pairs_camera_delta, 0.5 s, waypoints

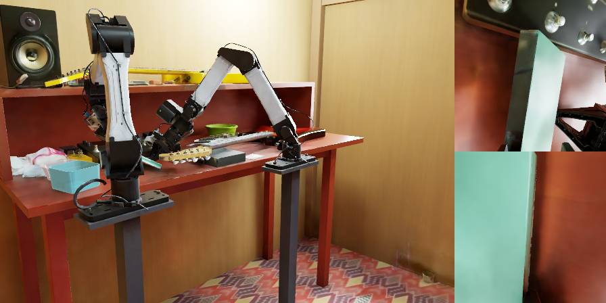R -271 33 1306, -64 75 -17, 51 57 64, 0. L -353 -26 1230, 13 65 74, 50 -69 52, 42. Camera 312, 0 -98 -21

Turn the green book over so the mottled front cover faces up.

R: position x=-7 y=-1 z=-9 rotation rx=+0.1 ry=-1.9 rz=+1.2 | L: position x=+31 y=-40 z=+6 rotation rx=+6.9 ry=+5.3 rz=-3.2 grip=-1
